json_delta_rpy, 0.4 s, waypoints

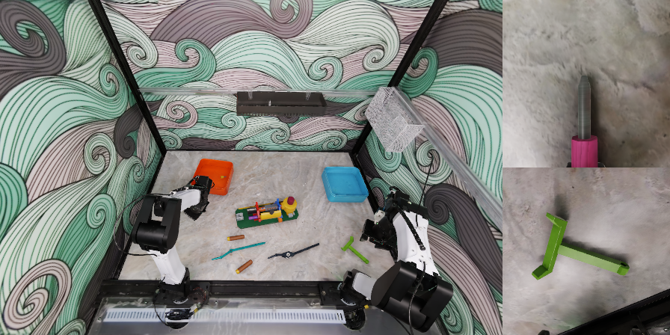R 152 -390 125, 0 0 -100, -49 -87 0, 50. L 327 319 14, 20 35 -92, 87 -49 0, 13. Camera -135 54 887, 65 0 -76, 1 -100 1

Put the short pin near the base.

{"right": {"position": {"x": 11.2, "y": -6.3, "z": -2.0}, "rotation": {"roll": 0.0, "pitch": 0.4, "yaw": 3.2}, "grip": 0.38}, "left": {"position": {"x": 1.9, "y": -1.3, "z": -2.4}, "rotation": {"roll": -0.9, "pitch": 0.3, "yaw": 0.0}, "grip": 0.28}}
